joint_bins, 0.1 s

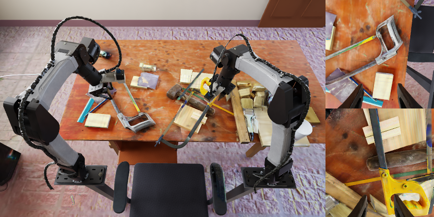R joints 28 117 106 -79 -7 -109, 335 -196 129, -6 11 -99, 68 73 4, 39. L joints -13 94 94 -84 21 70, 287 269 214, 2 -37 -93, -100 -8 2, 48. Camera -194 34 858, 53 2 -85, 2 -100 -1

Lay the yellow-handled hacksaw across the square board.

119 130 139 115 121 127 107 128 128 128 128 128 128 130
